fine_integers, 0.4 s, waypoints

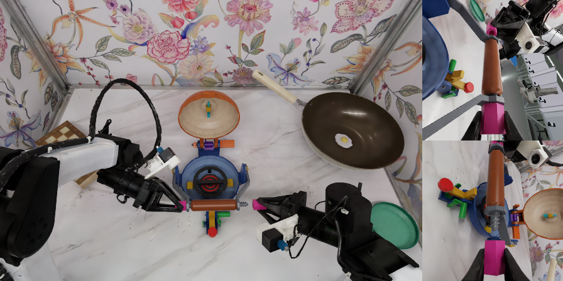R 223 -123 130, 49 75 -44, 63 5 78, 23. L 224 78 126, -36 -91 -22, -52 0 85, 25. Camera 8 8 696, 58 -1 -81, 0 -100 1
22313,-12328,13032,13865,22537,16450,2254,22429,7762,12568,16231,-7645,908,2463

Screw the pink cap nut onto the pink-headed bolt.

23017,-11402,13400,14152,21956,16473,1805,22417,7764,12592,16217,-7664,916,2036
